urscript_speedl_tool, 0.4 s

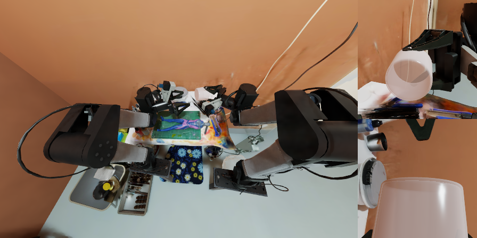R 106 360 420, -78 2 62, 6 -99 12, 66. L -2 347 379, 96 0 29, 29 -2 -96, 92. Camera 548, -7 80 59, 100 9 0

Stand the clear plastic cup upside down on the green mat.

speedl(in_tool([0.005, 0.005, -0.002, -0.01, 0.06, -0.07]), a=5) # right
rq_move(88) # right
speedl(in_tool([0.000, 0.000, 0.000, 0.00, 0.00, 0.00]), a=5) # left
rq_move(0) # left
